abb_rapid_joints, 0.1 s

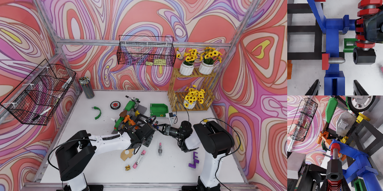R joints 14 113 29 78 -56 57, 331 -80 98, 34 94 -6, 41 -20 -89, 15. L joints -55 102 61 -16 -16 -21, 286 -18 61, 53 -27 -80, -48 -88 -2, 46. Camera -90 15 818, 70 -1 -72, 0 -100 2
T_ROB_R: MoveAbsJ [13.8,113.3,29.0,77.7,-56.2,57.3], vmax, fine, tool0;
T_ROB_R: g_MoveTo 15.5;
T_ROB_L: MoveAbsJ [-55.3,101.6,61.4,-16.4,-16.2,-20.7], vmax, fine, tool0;
T_ROB_L: g_MoveTo 46.2;

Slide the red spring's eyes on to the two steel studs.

T_ROB_R: g_MoveTo 0.0;
T_ROB_L: MoveAbsJ [-54.8,102.2,61.9,-15.4,-15.8,-20.4], vmax, fine, tool0;
T_ROB_L: g_MoveTo 48.1;
